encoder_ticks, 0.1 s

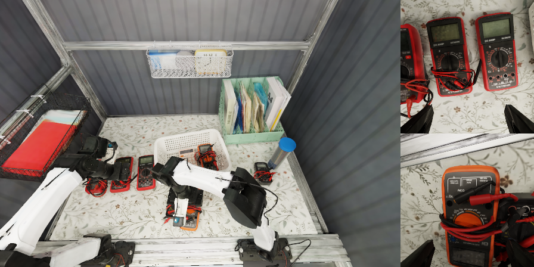R joints 60 116 94 -80 -3 -111, 159 -11 75, -16 -17 -97, 14 97 -19, 86. L joints -4 71 61 -61 -2 -4, 266 290 149, 32 0 -95, 0 -100 0, 85. Camera -52 -58 798, 63 -1 -77, -2 -100 0
2726,3373,3120,1137,2016,785,86,2008,2854,2743,1353,2024,2008,85

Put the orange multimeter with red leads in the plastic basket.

2723,3364,3063,1185,2016,784,87,2008,2854,2743,1353,2024,2008,85
